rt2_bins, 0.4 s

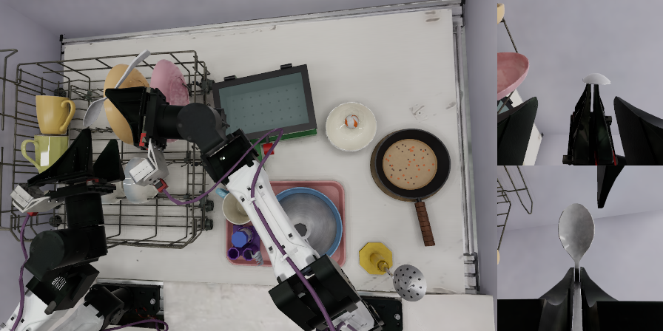R 451 129 370, 8 99 13, 5 -14 99, 6. L 376 172 354, 98 20 -4, 6 -11 99, 83. Camera 288 -206 876, 8 19 -98, 0 -98 -19

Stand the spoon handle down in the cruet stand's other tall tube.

0 127 129 128 128 127 129 255 128 128 128 128 128 128 17
